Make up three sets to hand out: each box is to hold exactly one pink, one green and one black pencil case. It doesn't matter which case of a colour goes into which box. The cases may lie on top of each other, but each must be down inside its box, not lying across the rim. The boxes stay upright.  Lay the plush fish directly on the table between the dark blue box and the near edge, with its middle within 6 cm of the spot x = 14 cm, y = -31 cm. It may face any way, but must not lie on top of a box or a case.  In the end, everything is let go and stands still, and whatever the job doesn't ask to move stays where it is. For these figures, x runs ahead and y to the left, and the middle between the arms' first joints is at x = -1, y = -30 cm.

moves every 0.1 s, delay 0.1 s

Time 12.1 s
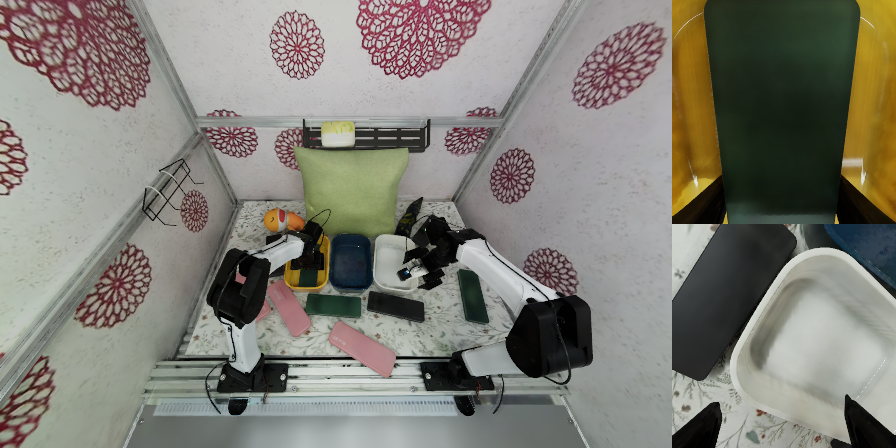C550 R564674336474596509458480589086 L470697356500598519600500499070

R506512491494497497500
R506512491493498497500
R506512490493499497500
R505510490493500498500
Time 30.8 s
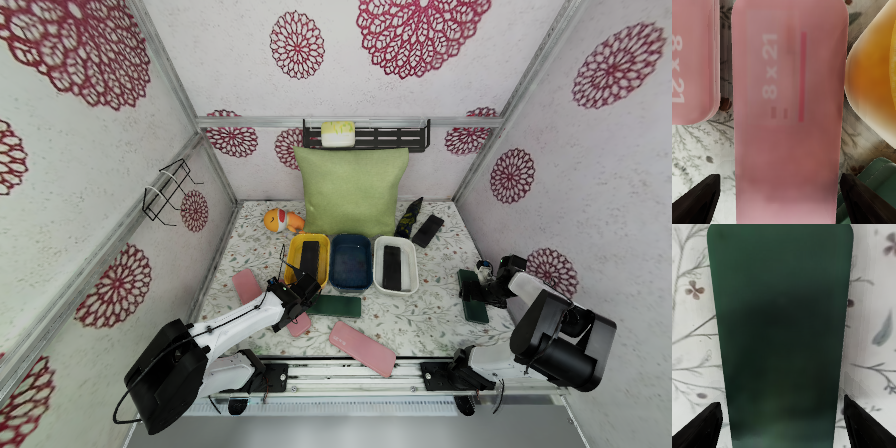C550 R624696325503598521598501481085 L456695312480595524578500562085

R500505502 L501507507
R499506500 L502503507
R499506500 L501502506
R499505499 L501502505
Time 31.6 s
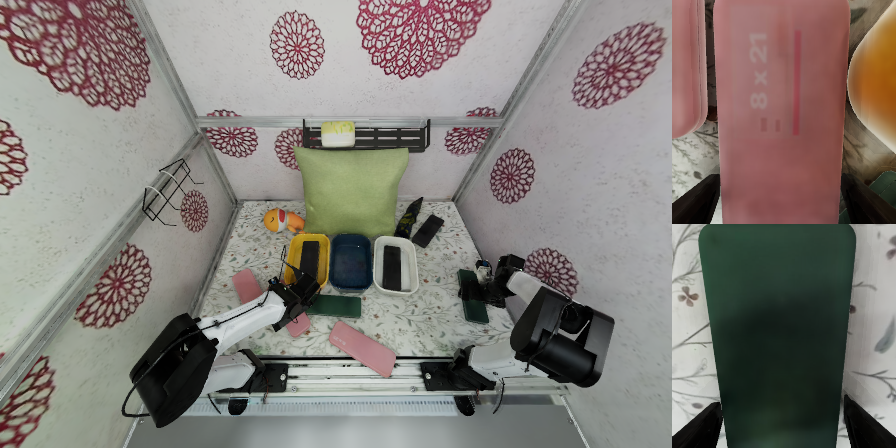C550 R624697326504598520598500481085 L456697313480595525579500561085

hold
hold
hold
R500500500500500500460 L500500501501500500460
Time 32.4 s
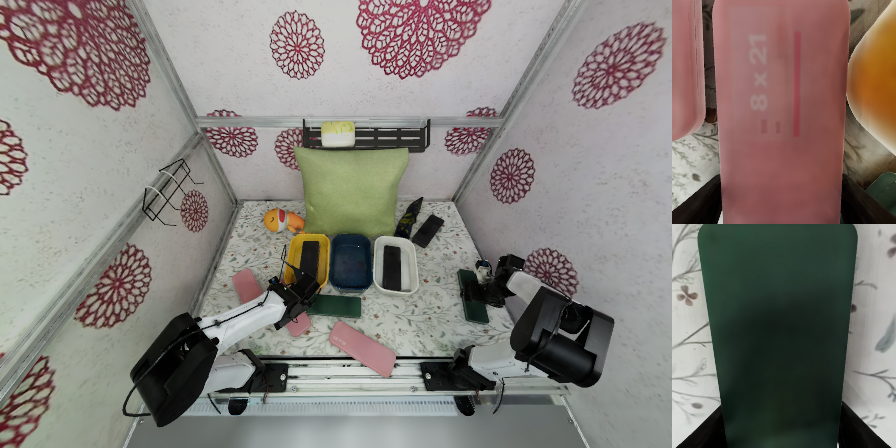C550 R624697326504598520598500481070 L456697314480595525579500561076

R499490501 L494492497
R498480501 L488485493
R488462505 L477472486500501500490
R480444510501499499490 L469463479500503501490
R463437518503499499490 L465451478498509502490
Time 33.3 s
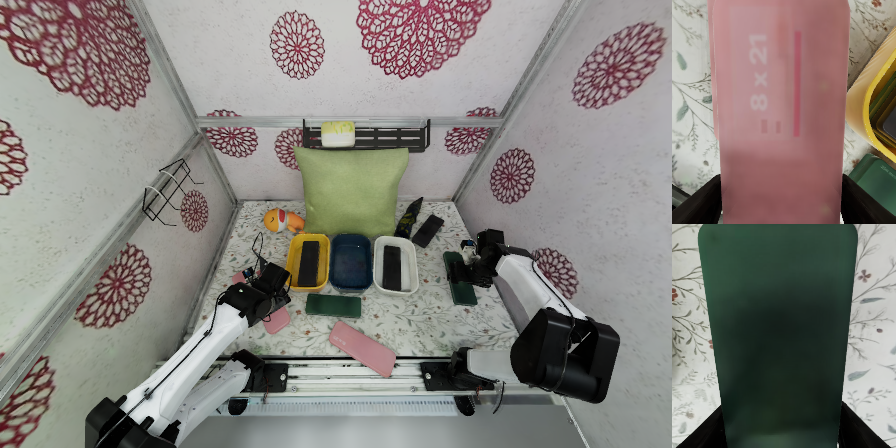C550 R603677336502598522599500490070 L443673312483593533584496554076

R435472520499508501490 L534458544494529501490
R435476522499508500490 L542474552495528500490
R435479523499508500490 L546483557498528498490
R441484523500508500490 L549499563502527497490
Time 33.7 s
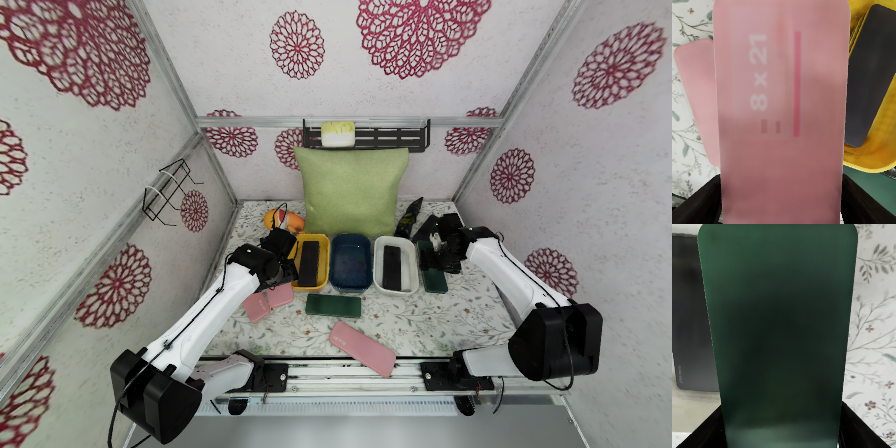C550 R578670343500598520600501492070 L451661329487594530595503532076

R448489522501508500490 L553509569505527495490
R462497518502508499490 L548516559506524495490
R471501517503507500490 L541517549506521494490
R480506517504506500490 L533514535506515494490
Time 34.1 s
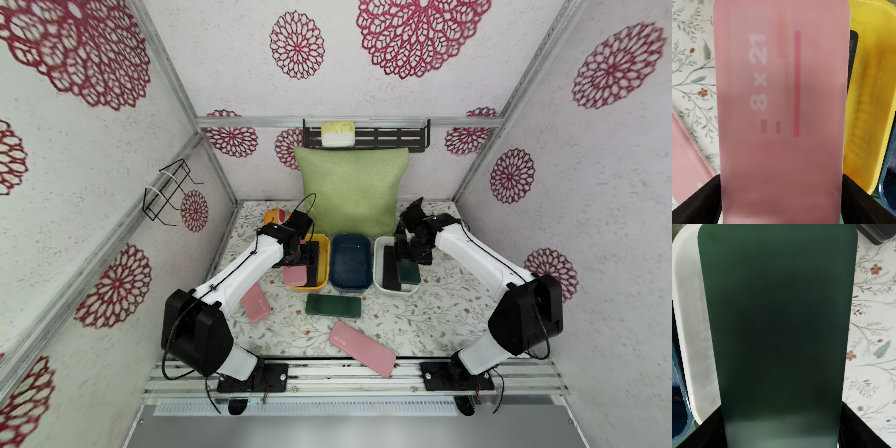C550 R559669349500598519599502490070 L462668347493595529599505510076

R483509519505505501490 L528512529506510494490
R487514519506504501490 L524514523506506494490
R490517517506502501490 L522517519505504494490
R496523513505502500490 L518522512504503494490
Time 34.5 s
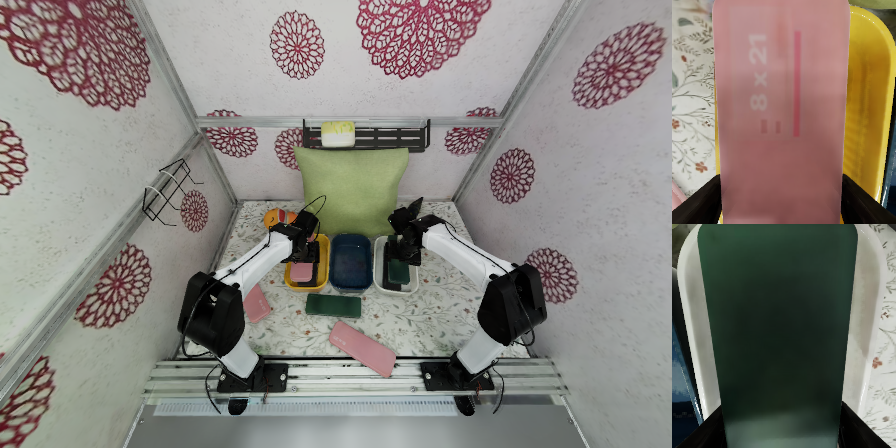C550 R554674352500598519599502487070 L466675354496595532600504502076

R499527510504501500490 L514528506502503495490
R500529508504501499490 L511528500500503496490
R500528508504501499490 L511524498499503496490
R501524506503501499490 L511514500500502496490
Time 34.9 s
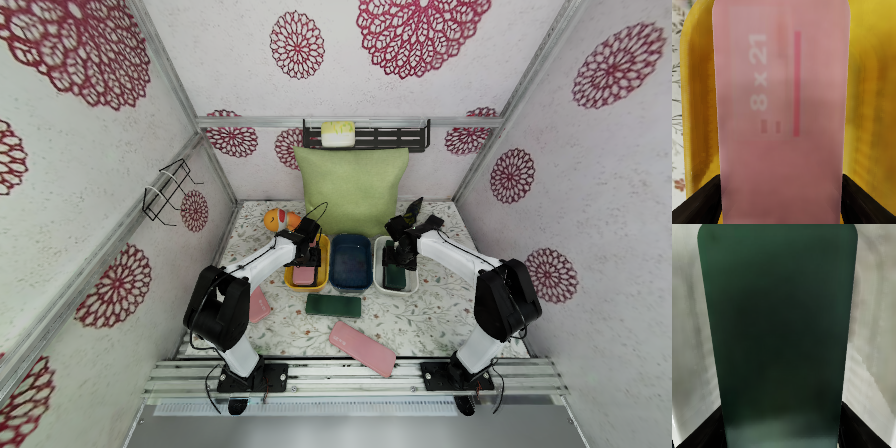C550 R553684352501598519599502486070 L467684354496595531600504501076

R502521504501501499490 L512506502501502496490
R502511504 L512502502501502496490
R501504505 L511502501500502496490
R501501504 L511502500500502496490
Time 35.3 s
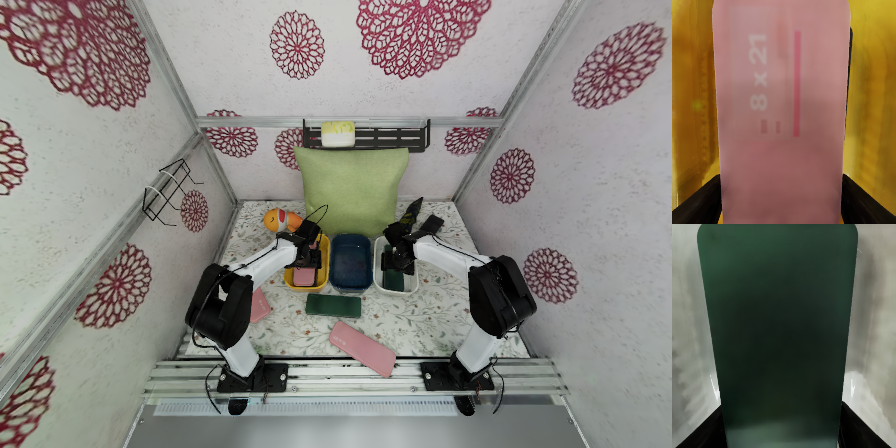C550 R554691351501598519599501486070 L467686354496595531600504501076

R502501503 L511501500500502496490
R502501503 L509501500500502496490
R502501503 L506501500
R502500502 L503501500
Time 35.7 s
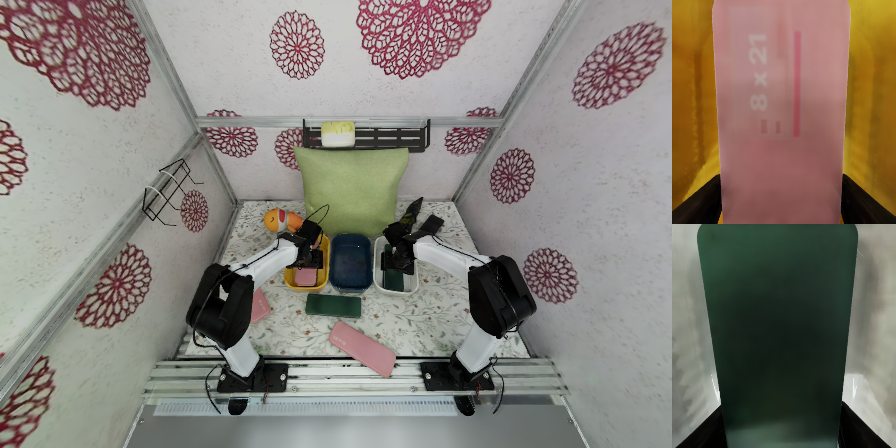C550 R553691352501598519599502486070 L469686354499595532600501500076

R502500502
hold
hold
hold
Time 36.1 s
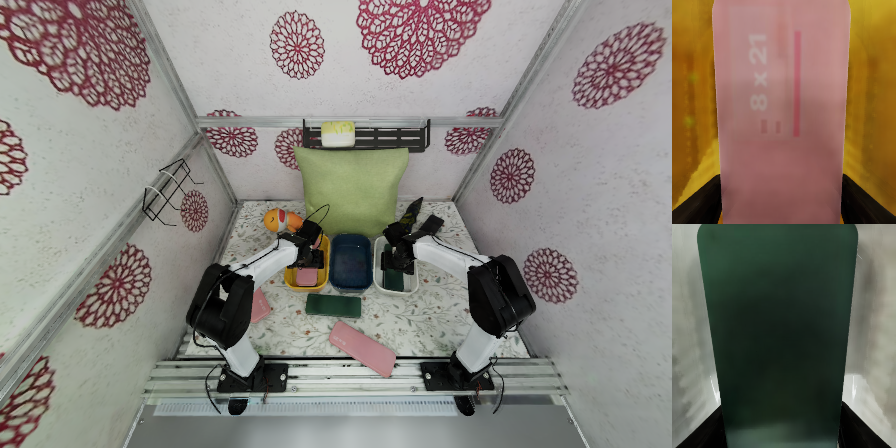C550 R554691352502598520599501486070 L470686354501595532600499499076

hold
R500499500500500500517
R500499500500500500517
R500490500500500500515
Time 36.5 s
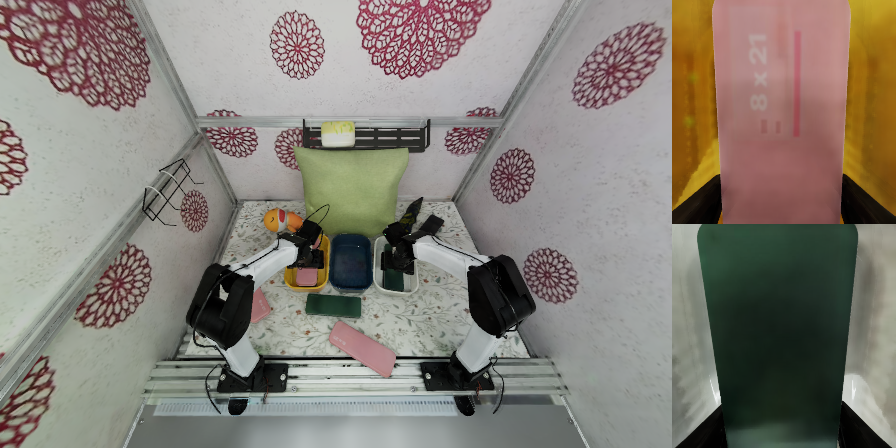C550 R554691352502598520599501486078 L470686354501595532600499499076

R500480500
R497462495501492500500
R494448490502485500500
R486446468502476500500
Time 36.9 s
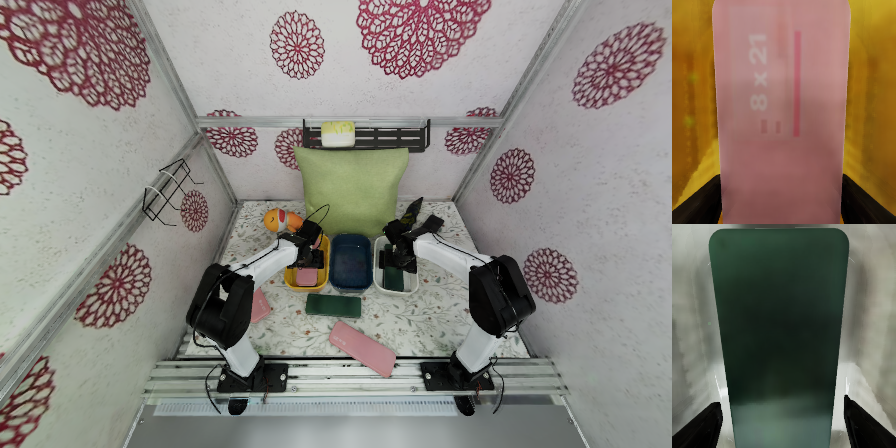C550 R554689352503598518599500486085 L470686354501595532600499499076

R477447450502469501500
R469463432500464501500
R469481422498463500500
R471497419497464499500
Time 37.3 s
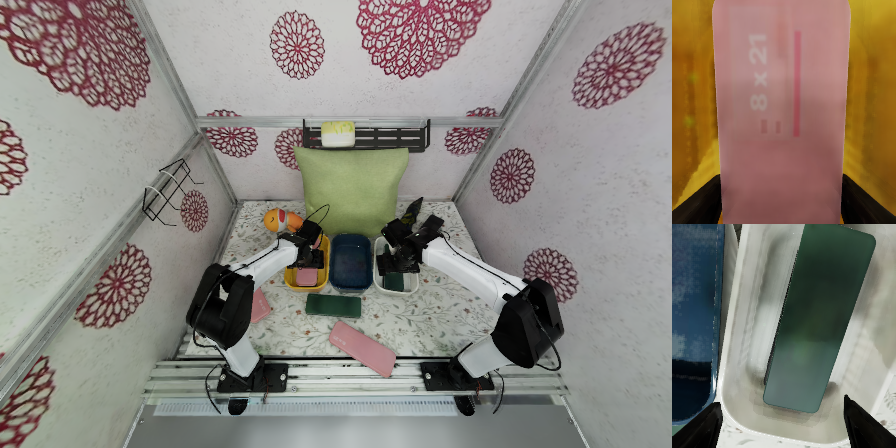C550 R546673339496597522599500516085 L470686354501595532600499499076

R470503421497465500500
R470504425498466501500
R469503427499466502500
R469504428499467503500
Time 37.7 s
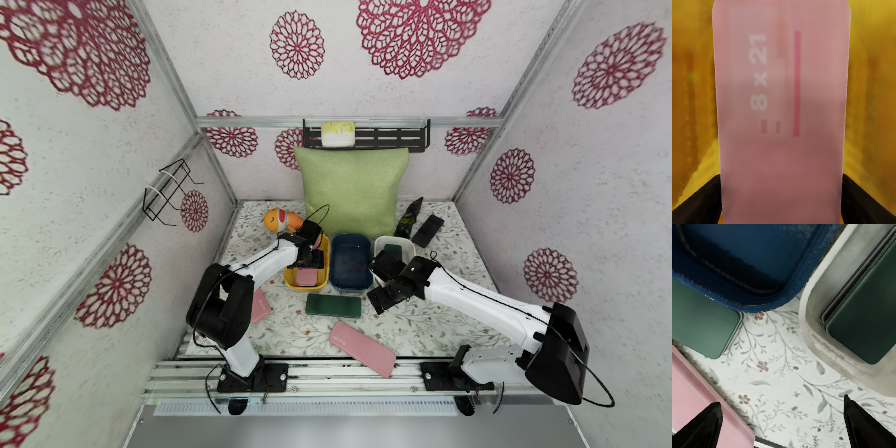C550 R536675313492598517586498551085 L470686354501595532600499499076

R469504428500467503500
R472505435500470504500
R474507443500474504500
R481509461499481504500
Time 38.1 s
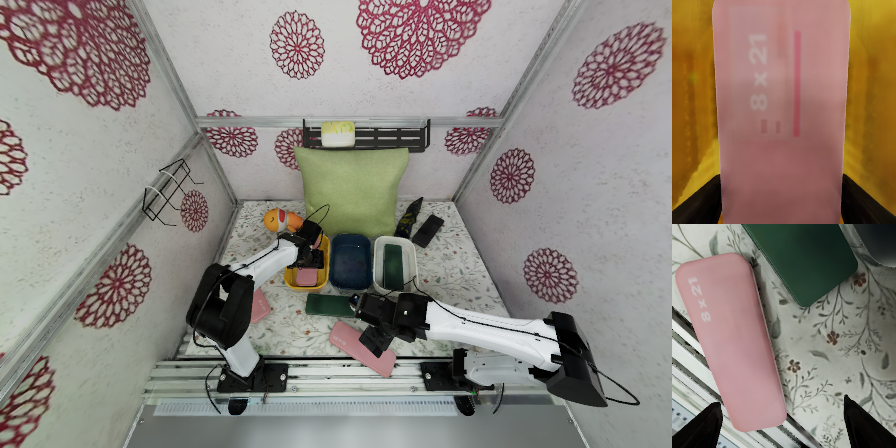C550 R526678290488599512561498579085 L470686354501595532600499499076

R486511474499486504500
R492509487499492503500
R495506493499495503500
R495501495499496503500
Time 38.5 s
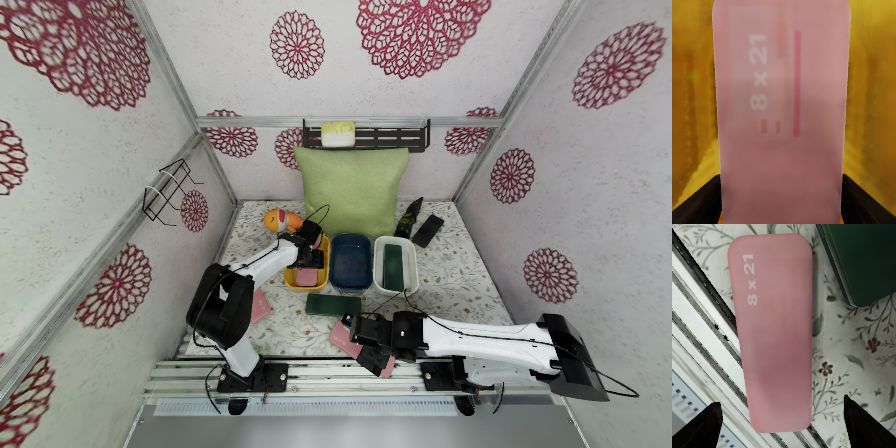C550 R523681283485598510551499586085 L470686354501595532600499499076

R497500495499496503500
R498500495499496502500
R499500495499497502500
R499499495499497502500
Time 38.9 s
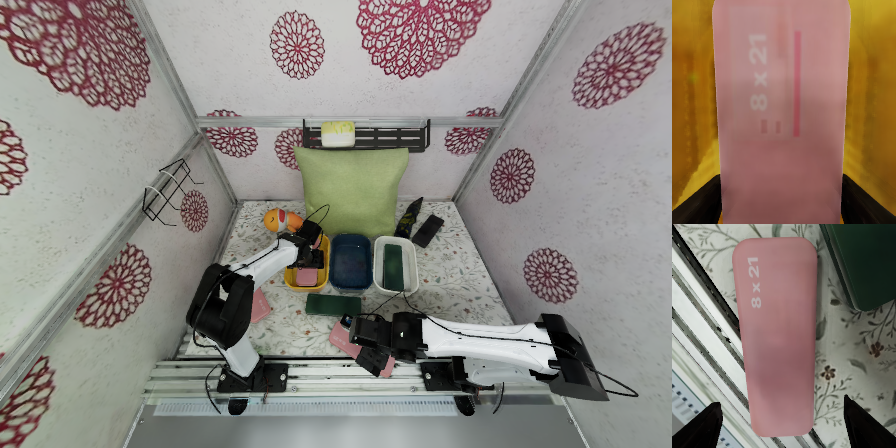C550 R522681282484598510550499587085 L470686354501595532600499499076

R499498497
R499497498
R499497500
hold
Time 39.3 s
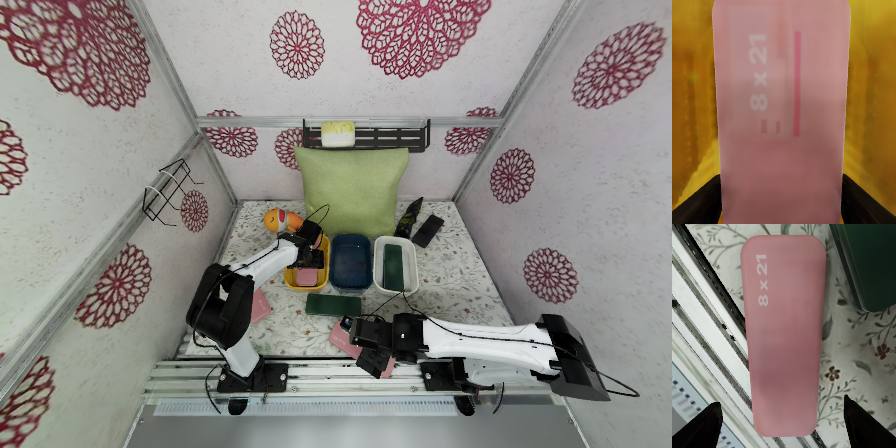C550 R522681281483598509548501588085 L470686354501595532600499499076

hold
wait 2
R498507502
R495515504
R493525506
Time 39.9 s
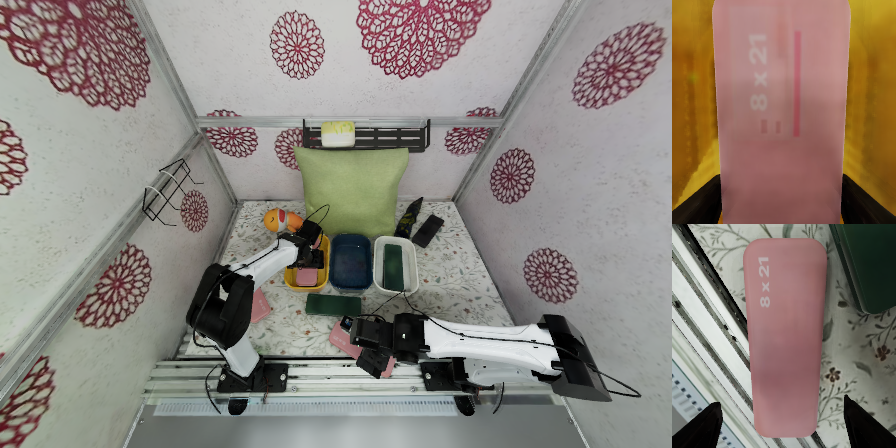C550 R521681281481598509548501588085 L470686354501595532600499499076

R491534507
R492535506
R493531506
R492524505
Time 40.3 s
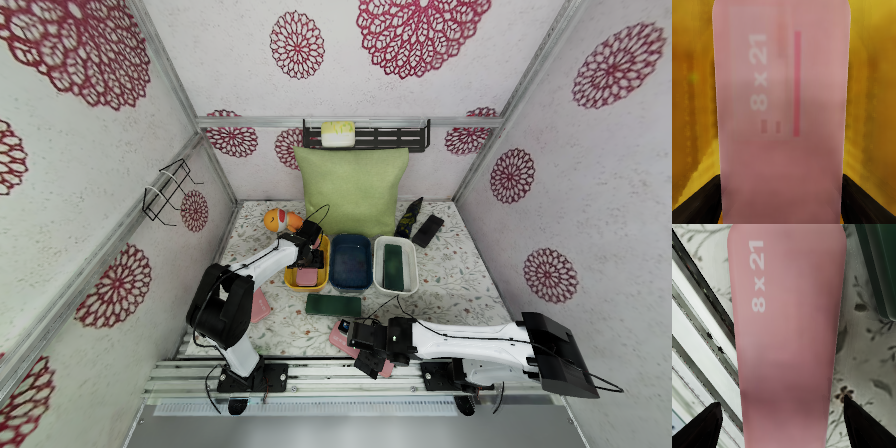C550 R521691282483598508547500588085 L470686354501595532600499499076

R493520505
R494514504
R496509504
R497505504
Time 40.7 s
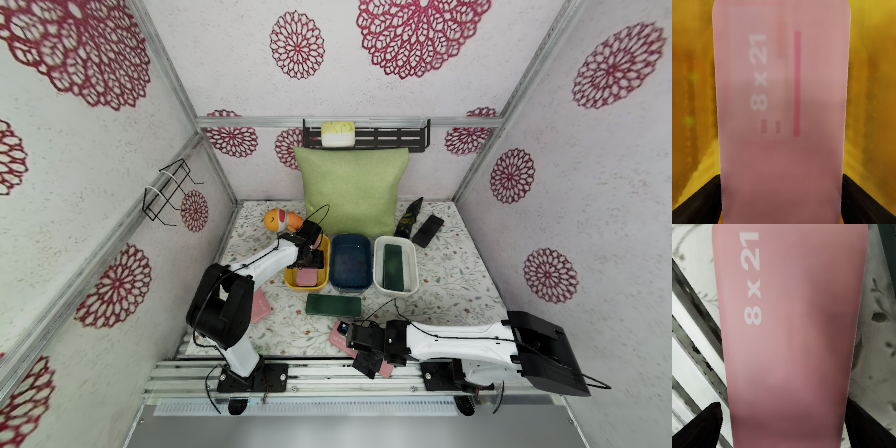C550 R519696282481598509547501588085 L470686354501595532600499499076

R499505503
R501505503
R501505503
R502505502
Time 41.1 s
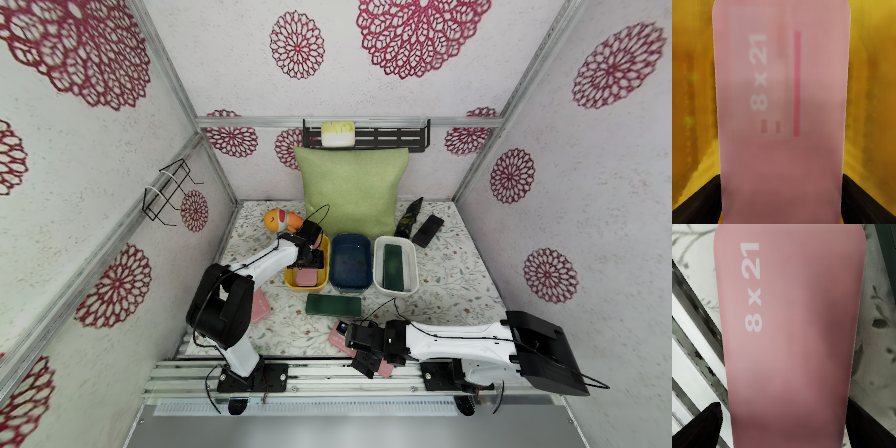C550 R519696282481598509547501588085 L470686354501595532600499499076

R501503501
hold
hold
hold
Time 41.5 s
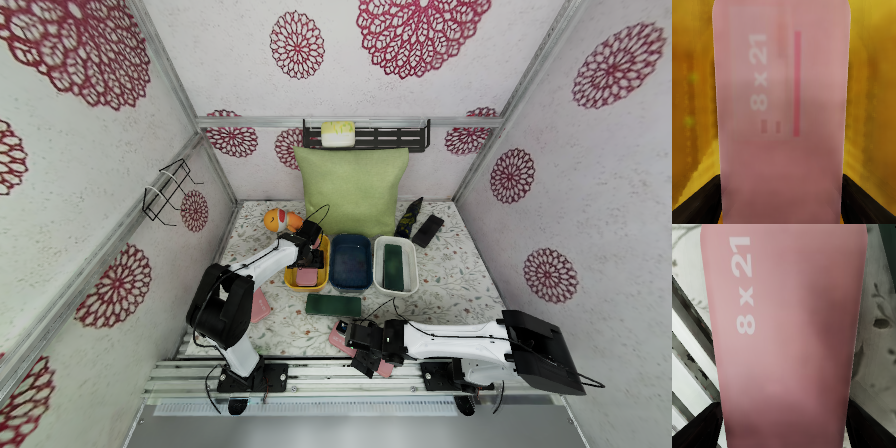C550 R519697283482598509547501588085 L470686354501595532600499499076

R500500501500501500460 L500500500500500501514
R500500501500501500460 L500500500500500501511
R500500500500500500460 L499490500502500500510
R500500500500500500460 L500481500503501500500
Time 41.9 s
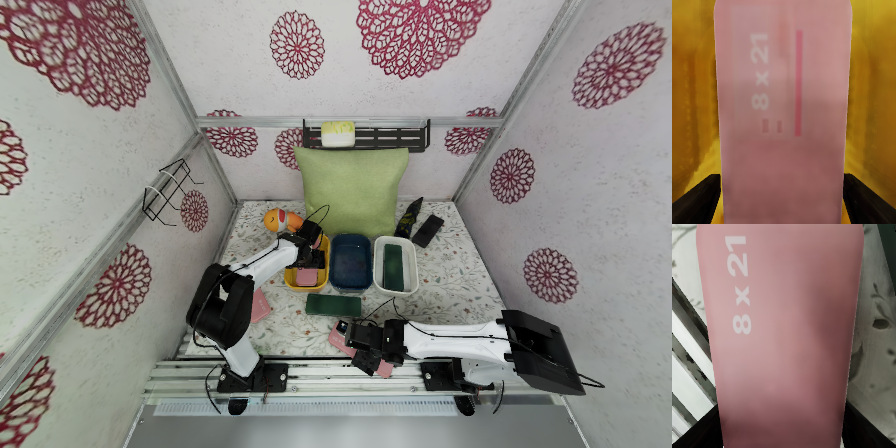C550 R519697283482598509547501588076 L470686354500595531600500499085

R500490500500500500460 L497461501508503499500
R500480500 L494441502513505497500
R500462500 L481423505518507496500
R499445500 L469418505521508496500
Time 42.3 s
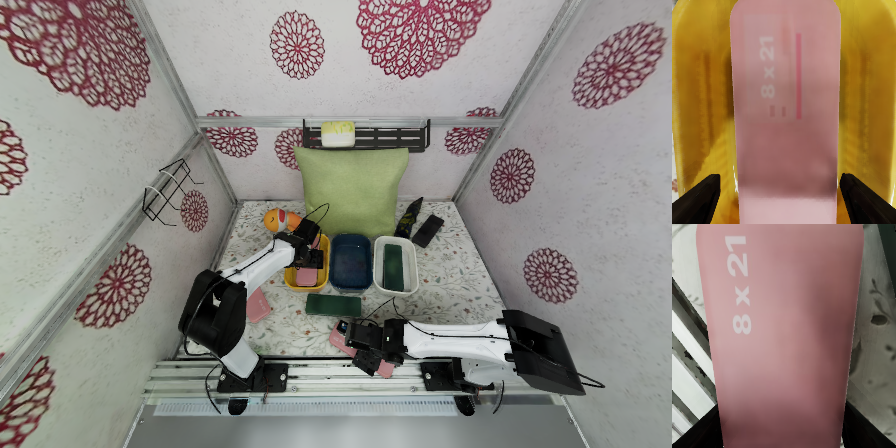C550 R520696283484598508548500588076 L468679353501594535600500496085

R499432504501507503490 L450434505521508496500
R506429507501514502490 L443453503520510496500
R521439525500524499490 L442488500518513497500
R533449542500532497490 L447511503519515497500
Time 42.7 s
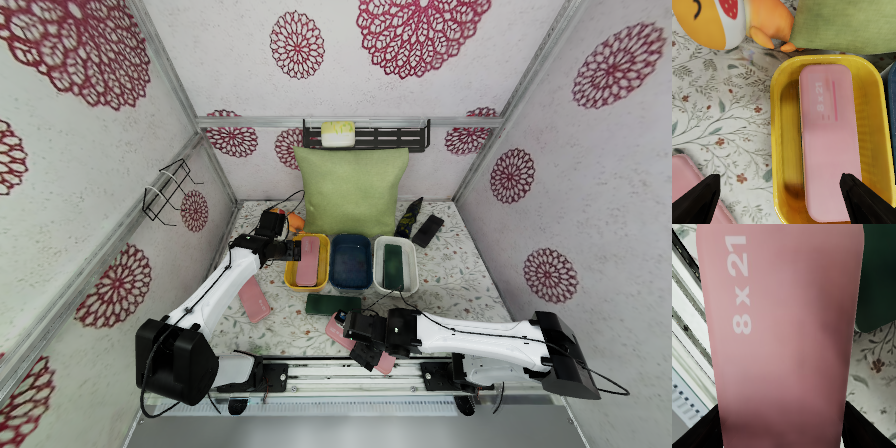C550 R517677285480597510553502584076 L449662353504585552600499495085

R543464558500537496490 L461527517522517497460
R545474563500537497490 L471528533527519496460
R544484565501536498490 L488521558532519496460
R540489567501535499490 L497517576534519497460
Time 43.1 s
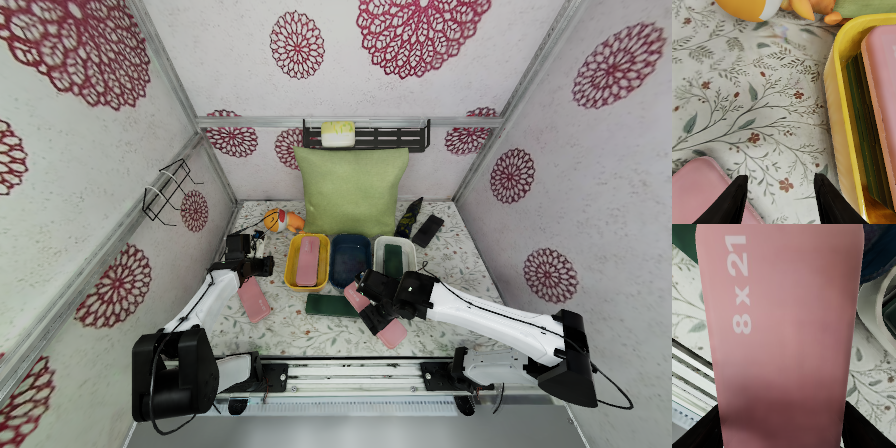C550 R529668305487598515582502557076 L432679350510582557599496488042

R535494568502534500490 L507506583534517498462
R533497570502534500490 L510495582535515498483
R531497570503534501490 L510481570532511498500
R529496571504534501490 L509472562529509498500
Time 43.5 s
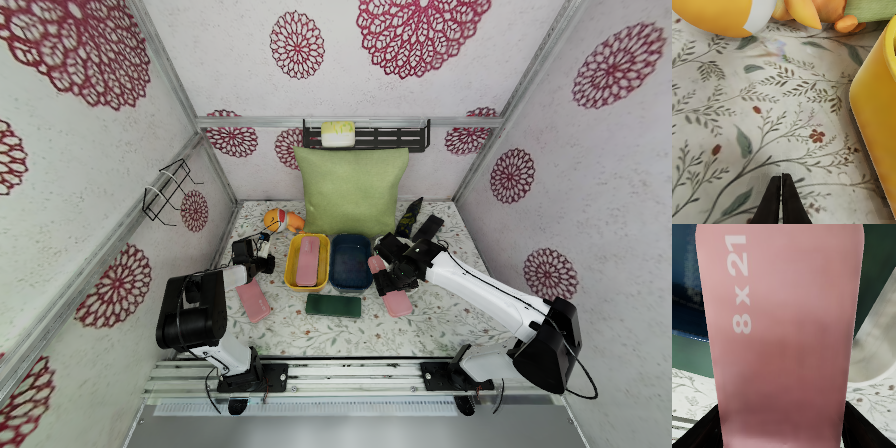C550 R542668327496599516598501521076 L432696367521572566597495476000

R524498563506529501490 L507464547525507499500
R519501554506524501490 L507464534520506499500
R513505541506515501490 L507469522515505499500
R508506535506508501490 L506474518512505499500
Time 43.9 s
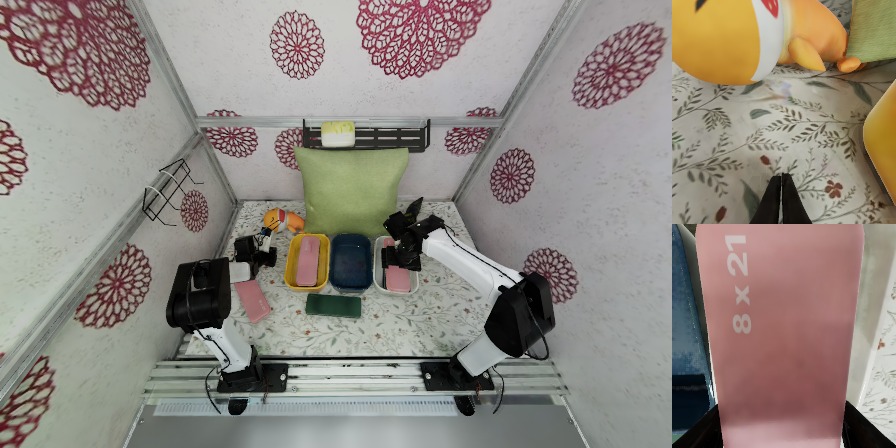C550 R551671345501598517600501491076 L432694376523562575596498473000

R504510527506504501490 L506477516510505499500
R501514523507502501490 L506478515509505499500
R500519516506500501490 L505481513508504499500
R501525509504500500490 L503488508505502499500
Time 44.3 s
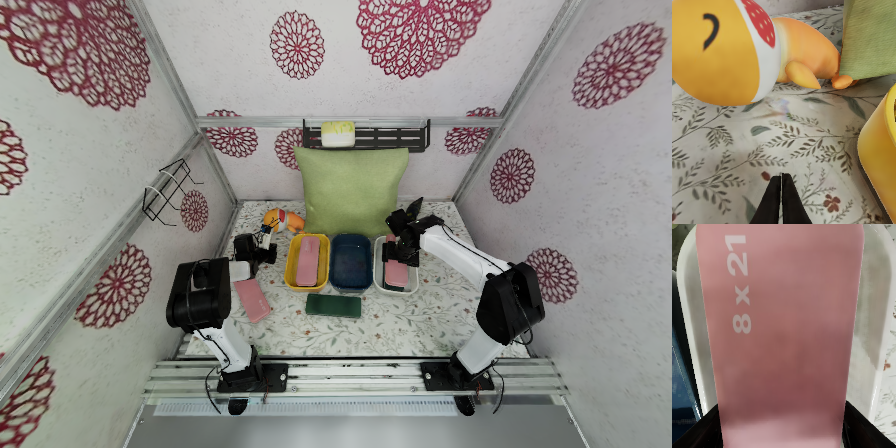C550 R553676352501598520599503485076 L433690379525557578595499470000

R502524504501500499490 L502495503
R502521501500499498490
R501511502
R501504503
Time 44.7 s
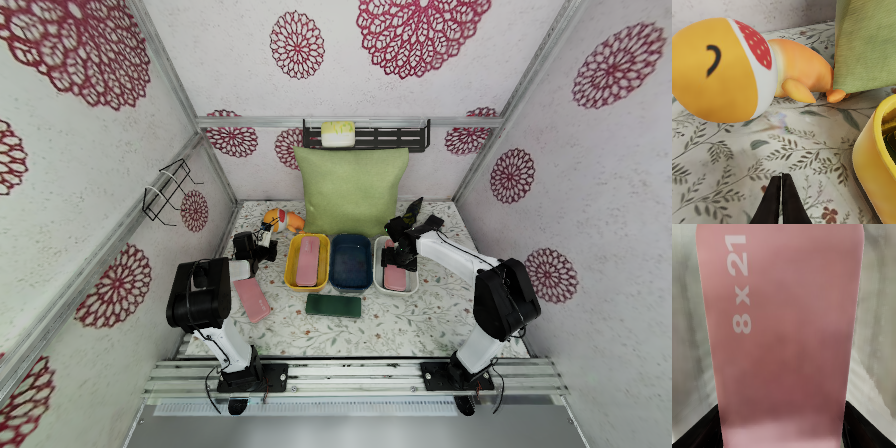C550 R554685352501598519599502485076 L433688381527554580595500468000

R500501503
R501500502
hold
hold
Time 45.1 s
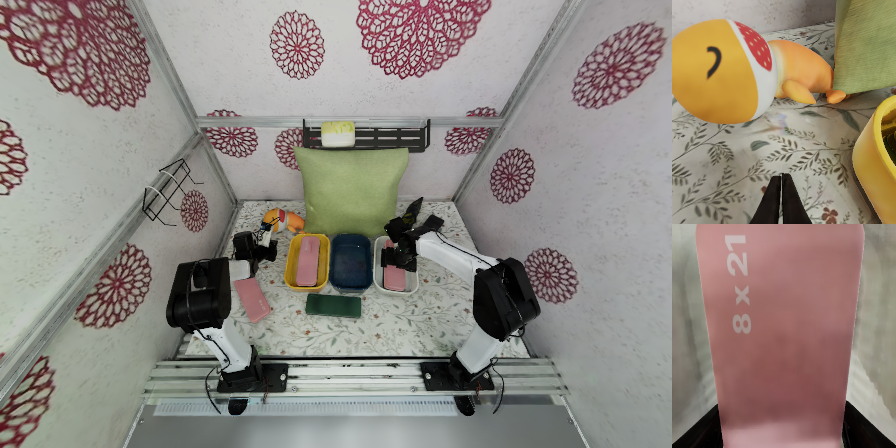C550 R553685352501598519599502485076 L433688381527554580595500468000

hold
R501500501501500499514
R501500501501500499510
R501490500501500499510
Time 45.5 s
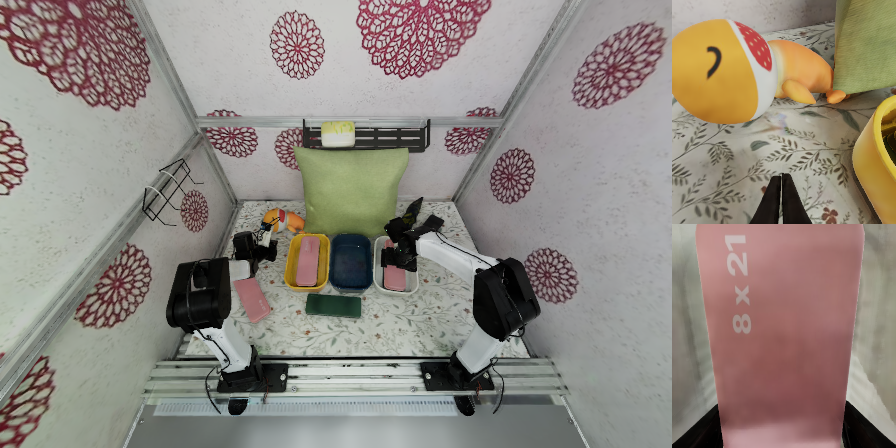C550 R554685352502598520599501486080 L433688381527554580595500468000

R500481499
R498467498501497500500
R494453499502493500500
R478454494504484499500
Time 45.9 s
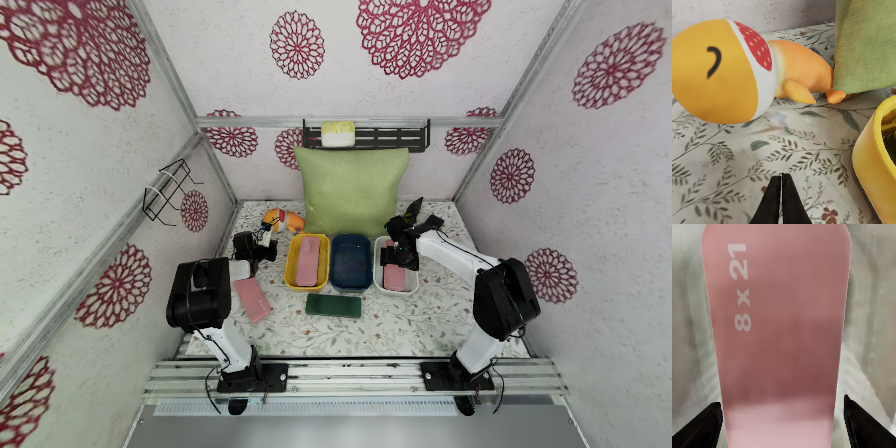C550 R554682353503598520599500486085 L433688381527554580595500468000

R463459487506477498500
R442473477507468497500
R431482475508462497500
R427486478509460497500
